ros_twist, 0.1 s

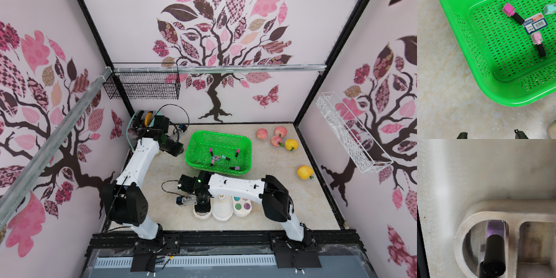R 136 101 77, -5 6 -100, 100 3 -5, 14. L 376 214 212, 40 -30 -87, -60 -80 0, 35. Camera -132 65 887, 64 0 -76, -1 -100 -1

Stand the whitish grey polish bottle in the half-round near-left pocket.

right_twist: {linear: {x: 0.005, y: 0.011, z: 0.012}, angular: {x: 0.07, y: -0.04, z: 0.00}}
right_gripper: {position: 0.000}
left_twist: {linear: {x: 0.000, y: 0.000, z: 0.000}, angular: {x: 0.00, y: 0.00, z: 0.00}}
left_gripper: {position: 0.036}
